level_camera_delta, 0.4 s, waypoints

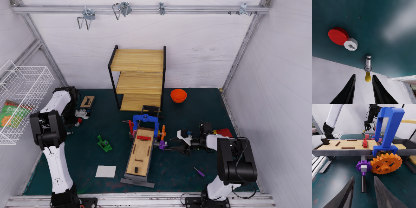R 89 781 402, -95 28 13, 14 2 99, 44. L -510 799 536, -37 92 -17, 53 6 -84, 38. Camera 873, 0 75 66, 100 0 0

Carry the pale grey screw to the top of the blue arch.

R500500500500500500501 L499515489493499499501
